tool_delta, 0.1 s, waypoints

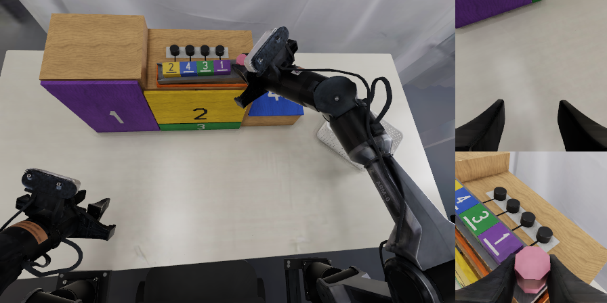R 69 415 326, -59 49 64, 65 -19 74, 24. L -226 497 46, 15 87 48, 95 1 -31, 43. Camera 707, 8 95 30, 100 -9 0

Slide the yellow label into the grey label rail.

R492500507500501503476 L500501500499499501501
